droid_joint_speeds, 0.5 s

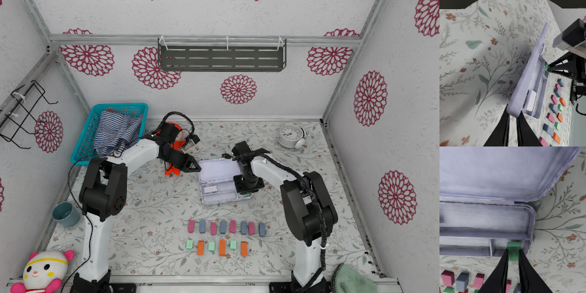R joints 23 112 78 -51 0 12, 346 -158 33, 10 2 -99, 20 -98 0, 16. L joints -19 131 101 -41 44 12, 431 32 63, 1 -72 -69, -64 -53 55, 11. Camera -111 -50 875, 63 -1 -78, -1 -100 0

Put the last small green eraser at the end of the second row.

[0.28, -0.76, -0.68, -0.13, 0.02, 0.57, 0.99, 0.00, 0.00, 0.00, 0.00, 0.00, 0.00, 0.94]
